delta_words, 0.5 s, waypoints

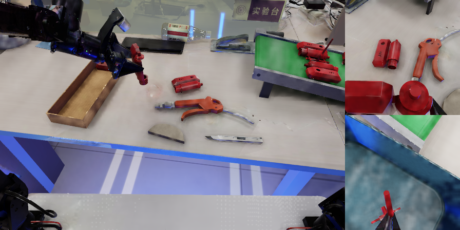R 620 402 344, -17 84 51, 93 -3 36, 4. L -104 332 509, 79 54 31, 37 -1 -93, 68. Camera 491, -2 73 69, 100 2 0

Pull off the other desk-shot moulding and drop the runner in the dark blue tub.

R left 7 up 2 away 6 tipaway 2 tipleft 2 close 4 L up 3 away 2 tipaway 1 close 41
